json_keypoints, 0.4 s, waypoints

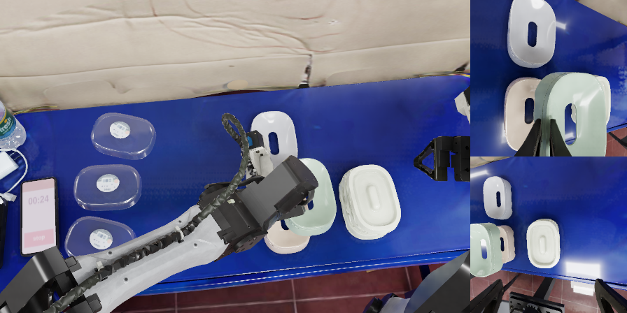R 242 -371 210, 34 28 -90, -1 -95 -30, 93. L 249 -116 128, 47 -37 -80, 2 -90 43, 11. Camera -27 -8 932, 40 -4 -92, -10 -100 0
{"right": {"points": [201.0, -404.5, 317.6, 242.3, -317.1, 226.9, 241.6, -424.5, 193.0]}, "left": {"points": [192.8, -71.9, 224.1, 249.7, -130.2, 134.7, 249.1, -102.4, 121.5]}}

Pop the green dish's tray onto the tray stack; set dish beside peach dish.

{"right": {"points": [201.0, -405.9, 322.1, 244.9, -317.3, 233.7, 244.0, -424.7, 198.0]}, "left": {"points": [190.0, -9.8, 221.4, 246.8, -65.2, 130.8, 246.7, -47.2, 122.0]}}
